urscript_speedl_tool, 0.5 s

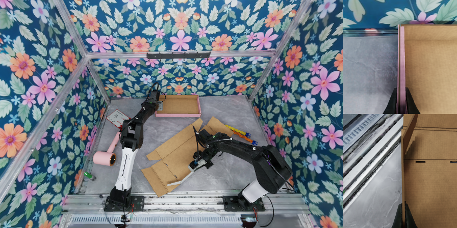R 117 838 261, -51 77 -39, -61 -1 79, 4. L -126 866 745, 2 74 68, 100 -1 -2, 10. Camera 910, -1 79 61, 100 2 0

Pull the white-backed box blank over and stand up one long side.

speedl(in_tool([0.000, 0.003, -0.001, 0.00, 0.00, 0.00]), a=5) # right
rq_move(255) # right
speedl(in_tool([-0.001, -0.001, 0.002, 0.00, 0.00, 0.00]), a=5) # left
rq_move(255) # left
